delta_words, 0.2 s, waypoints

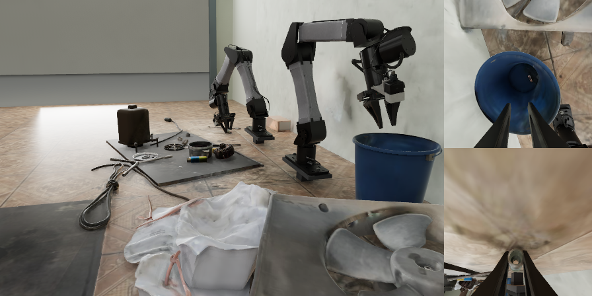R 31 407 1798, 18 94 -28, 84 0 55, 23. L 425 175 866, 20 94 -29, -97 22 6, 29. Camera 410, 0 27 96, 100 0 0

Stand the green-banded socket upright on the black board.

R right 1 up 46 near 2 tipaway 0 close 23 L right 0 tipaway 0 open 1
